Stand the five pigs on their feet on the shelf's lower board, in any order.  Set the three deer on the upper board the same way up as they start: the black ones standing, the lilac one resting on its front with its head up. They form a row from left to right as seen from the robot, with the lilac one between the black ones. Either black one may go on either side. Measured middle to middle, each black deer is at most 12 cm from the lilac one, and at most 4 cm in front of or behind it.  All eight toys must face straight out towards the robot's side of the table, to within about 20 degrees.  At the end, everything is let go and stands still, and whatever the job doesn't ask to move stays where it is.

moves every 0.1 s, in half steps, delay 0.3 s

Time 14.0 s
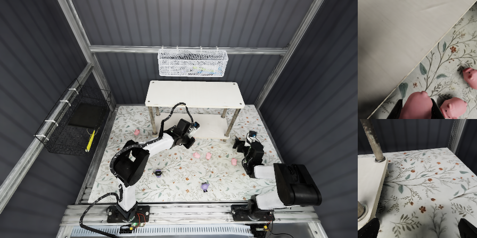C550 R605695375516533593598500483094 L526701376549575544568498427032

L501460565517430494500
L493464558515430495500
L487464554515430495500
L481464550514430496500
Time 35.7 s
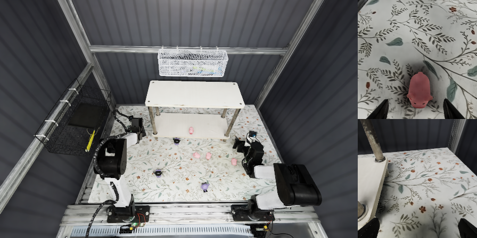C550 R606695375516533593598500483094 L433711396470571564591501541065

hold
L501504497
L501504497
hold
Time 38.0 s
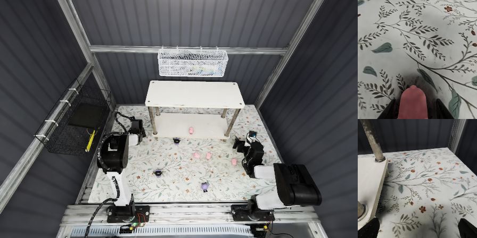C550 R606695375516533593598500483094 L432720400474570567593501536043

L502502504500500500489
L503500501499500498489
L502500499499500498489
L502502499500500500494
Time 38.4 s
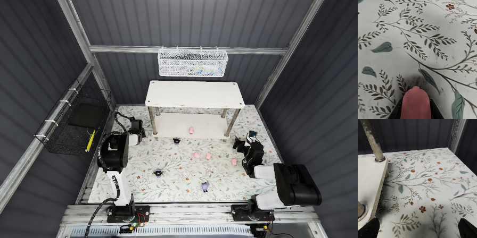C550 R606695375516533593598500483094 L432720401474569567594501535028

L501500497500500500494
L501490497500500500494
L501478497500500500504
L517452475500498500500
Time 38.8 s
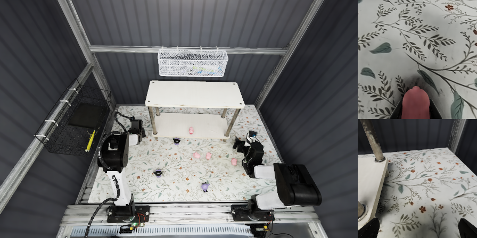C550 R606695375516533593598500483094 L432720401474569567594501535028

L531426453500496500500
L540416434500492500500
L549424423503490501500
L533454428500488500500
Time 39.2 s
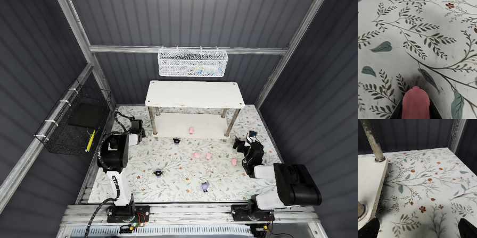C550 R606695375516533593598500483094 L433718399474571566594501535028

L528474421496486502500
L527476420496486502504
L531468422499488503500
L536462424502490504504
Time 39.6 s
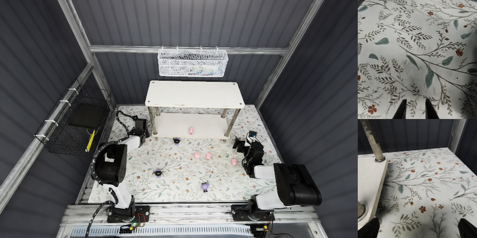C550 R606695375516533593598500483094 L442708391475570567593499536022

L536462424502490504500
L536468420500490504504
L542470424498492505500
L544472427498494505504
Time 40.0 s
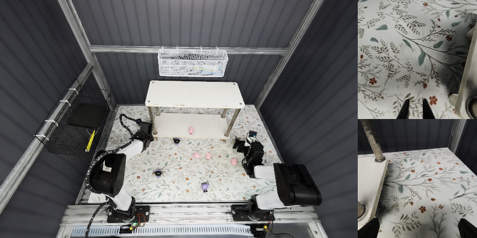C550 R606695375516533593598500483094 L451703381475570567593499536015

L536476438498496505500
L541474455500500504500
L549470471502504505500
L560464482504508505500
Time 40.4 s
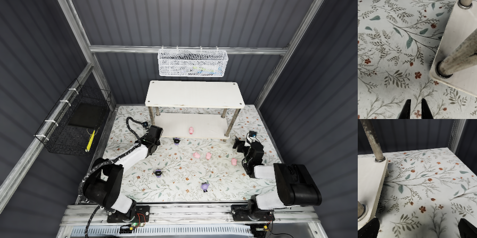C550 R606695375516533593598500483094 L462699372478571567595499532013

L565466508506512504500
L561478527504514505500
L553492535501516506500
L546500549501522506500
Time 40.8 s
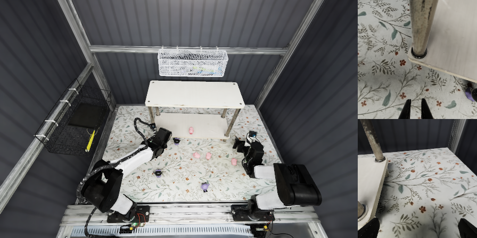C550 R606695375516533593598500483094 L474695370484571569597498524013

L546500563503526503500
L541498567505526502500
L533502568507524501500
L523500564506522499500
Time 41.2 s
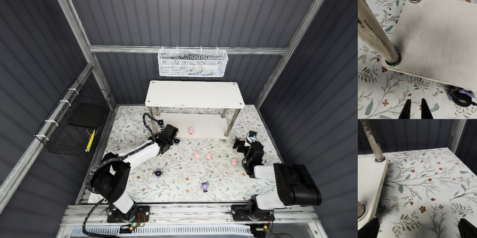C550 R606695375516533593598500483094 L482697377489572569599501515013

L518500560506520499500
L517498552506516499500
L515494544508514499500
L511490530508510499500
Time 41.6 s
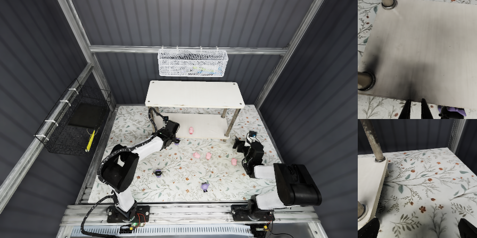C550 R606695375516533593598500483094 L486700386496572569600501505013

L507492525506506499500
L504492523506504499500
L502496523506502499500
L500498520506502499500
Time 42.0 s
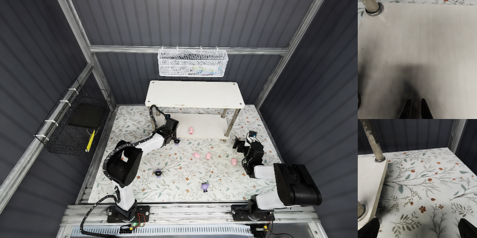C550 R606695375516533593598500483094 L488702390500572569600501499013

L500498520506500499500
L500498520508500499500
L498496516506500499500
L497496512
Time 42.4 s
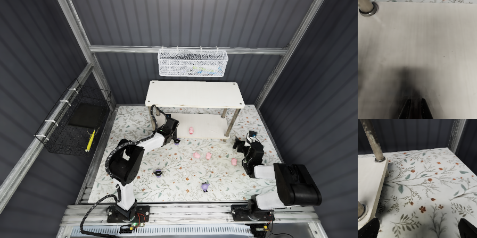C550 R606695375516533593598500483094 L489704392501572570600501498013

L495498509
L494498507
L494498507
L494498505
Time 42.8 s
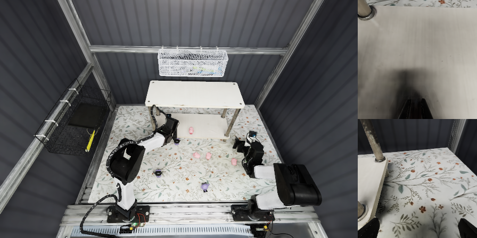C550 R606695375516533593598500483094 L489704393501571571600500498013

L495498504
L496498502
L498498501
hold
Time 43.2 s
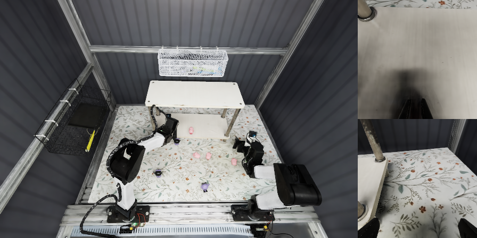C550 R606695375516533593598500483094 L489704394501570571600500498013

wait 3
L496486486
L497472473496500502500
L493450446492502501540
L491426421487502501540
L487404403487502499536
L492404390482504499515
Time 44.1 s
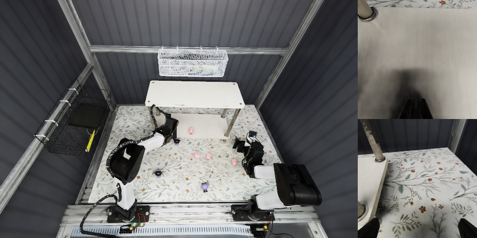C550 R606695375516533593598500483094 L488703392500572570600502498029

L491422392480504500508
L491434399478502501500
L493456422480500500500
L495472441485500500500
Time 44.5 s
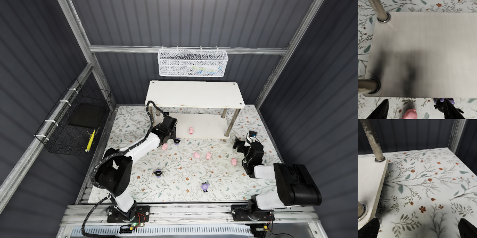C550 R606695375516533593598500483094 L486688381502574567600501496065

L496486458488500499500
L499490468493500499500
L502486475
L505484478
